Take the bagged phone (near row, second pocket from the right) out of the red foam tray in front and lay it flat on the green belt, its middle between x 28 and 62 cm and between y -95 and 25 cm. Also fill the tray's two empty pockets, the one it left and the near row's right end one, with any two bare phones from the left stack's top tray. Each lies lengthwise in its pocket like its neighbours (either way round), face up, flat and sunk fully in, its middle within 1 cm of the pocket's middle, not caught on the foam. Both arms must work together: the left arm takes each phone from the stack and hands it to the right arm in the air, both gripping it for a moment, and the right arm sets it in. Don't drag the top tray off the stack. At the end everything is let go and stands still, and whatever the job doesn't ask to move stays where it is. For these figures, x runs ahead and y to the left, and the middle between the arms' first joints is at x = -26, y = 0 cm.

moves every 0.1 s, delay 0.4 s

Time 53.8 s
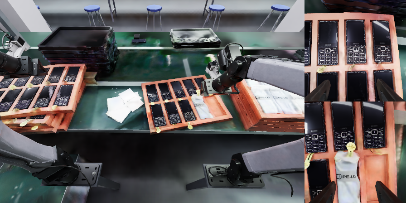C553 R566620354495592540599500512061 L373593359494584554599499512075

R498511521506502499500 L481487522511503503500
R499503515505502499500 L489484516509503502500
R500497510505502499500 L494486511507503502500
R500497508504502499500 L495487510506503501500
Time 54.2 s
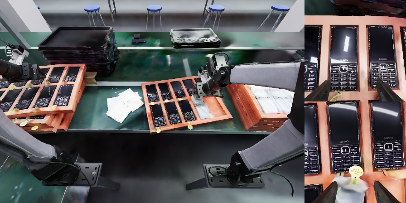C553 R564631362495590543599500512058 L361602366493582557599498514075

R500498506503501499500 L496488509505502501500
R500499505 L496489508505502501500
R500499503 L496491506504502501500
R500500502 L498495504
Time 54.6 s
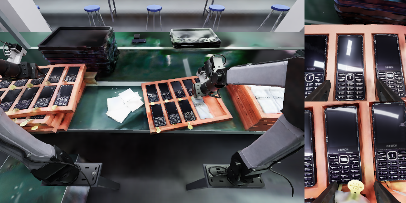C553 R563632365495589545599500511058 L359601368493580560599499513075

L499498502
hold
hold
R500502499
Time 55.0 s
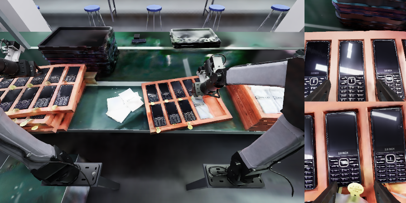C553 R563632366496588547599499511058 L358599370493577563599500512075

R499502499
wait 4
R500500499500501500480 L499512498
R500500498500501500480 L498524497500499500500
R500500498500501500462 L499532495498499500500
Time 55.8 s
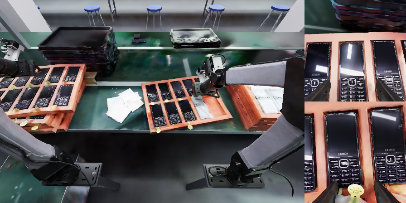C553 R563632366496588547599499510058 L358599370493577564599500511075

R500498499500500500471 L501536493496499499500
R500487498501500500485 L500527493496499500500
R500477495502500501491 L500522493495499500500
R501458490502500501491 L500518492495499500500
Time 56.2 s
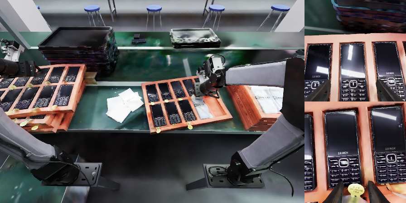C553 R563633365496588547600499510025 L358602370493576564599500511075

R502440484503500501491 L500516492495498500500
R502426483504500501490 L496515491495497502500
R501422483504500500490 L491515490495495503500
R501422490505500500490 L486515489495493505493
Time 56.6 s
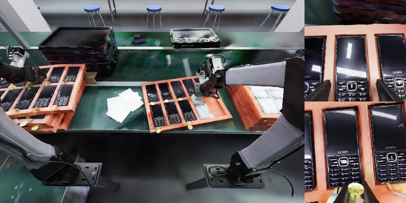C553 R563631365497588548600499510020 L358606370494577563599500510075

R501423493505500500490 L483515489495492506493
R503434511507501500490 L482516487494491506493
R503442527509502500490 L482517486493491506500
R503461546511503500490 L484517486493491506500
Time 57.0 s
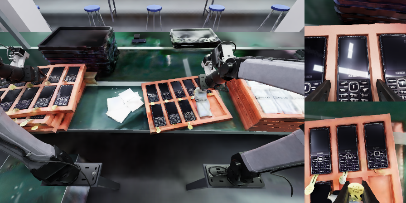C553 R563610363496585553600499510020 L356606370491577563599502512071

R504481558511504500490 L484517486493491506500
R505493565511504500490 L486518486494492504500
R505487573516504501490 L489518487494494503500
R506475581521505501490 L493518487494495501495
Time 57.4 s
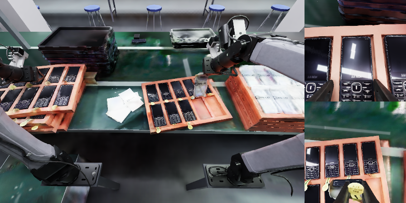C553 R562593371495579561600499509020 L355606370489576563599504513065

R508469584524506501490 L496517488494496500495
R508471583523506501490 L498517489494497499492
R508475581523506501490 L500516489494498498494
R509486569520505501490 L501515490495498498492
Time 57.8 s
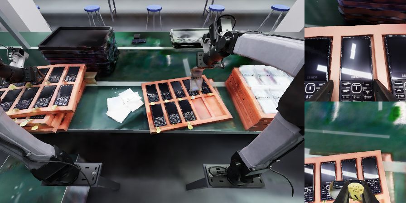C553 R561600389497578563600498506020 L355607370489576564599504513064

R509495557518504501490 L501513491495497498495
R510501550516503501490 L500508493496497498500
R509505550514502501490 L499503495497497499500
R509504555513502501490 L499498498498497499500
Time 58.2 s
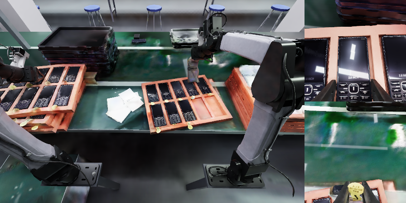C553 R561602412500568573600498502020 L356607371490576564599503511056

R508501558512501501490 L500493500499497499506
R508499559512501501490 L500485500499497499500
R508499557512500501490 L500478500499497500500
R508506549511500500490 L503468501
